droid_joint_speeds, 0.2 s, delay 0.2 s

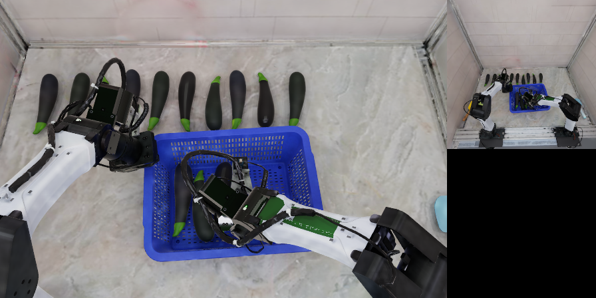R joints 55 106 64 -33 18 50, 258 -31 37, 39 1 -92, -4 100 -1, 47. L joints -14 98 68 -41 16 -23, 356 164 98, 23 -35 -91, -5 93 -37, 13. Camera 0 7 883, 43 0 -90, -1 -100 0

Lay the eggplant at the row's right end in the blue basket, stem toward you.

[-0.41, -0.09, 0.73, -0.67, -0.09, -0.35, 0.50, 0.00, 0.00, 0.00, 0.00, 0.00, 0.00, 0.93]
